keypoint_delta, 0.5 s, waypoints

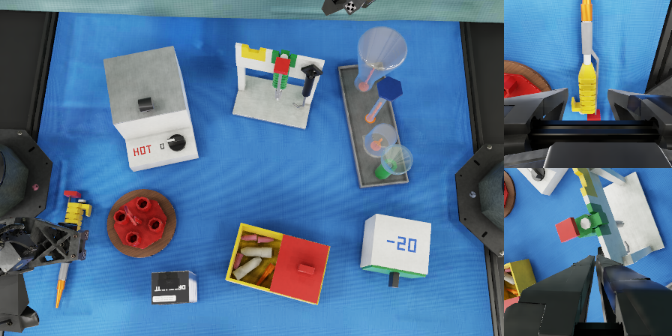R 111 541 390, -59 81 -5, 52 42 74, 0. L -316 764 95, 2 98 17, -100 0 9, 46. Camera 819, 1 96 27, 100 -1 0

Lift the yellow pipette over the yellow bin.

R500500500500500500500500500 L500540506494500502503501500
